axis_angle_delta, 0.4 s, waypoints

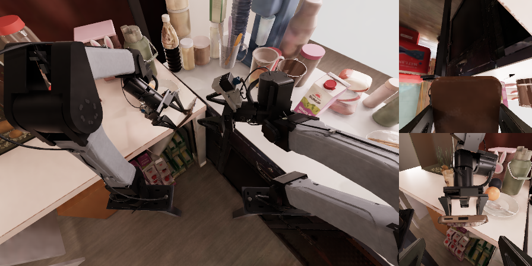R 220 6 191, 26 94 -22, 96 -27 -2, 92. L 246 104 106, -19 -68 -70, 97 -26 -1, 75. Camera -79 2 558, 51 5 -86, 3 -100 -4

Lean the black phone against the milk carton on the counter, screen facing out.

right position: 1.0 3.9 -0.9; rotation: 0.98 0.15 0.15 1.1; gripper: 9.2
left position: 0.0 0.0 0.0; gripper: 6.0
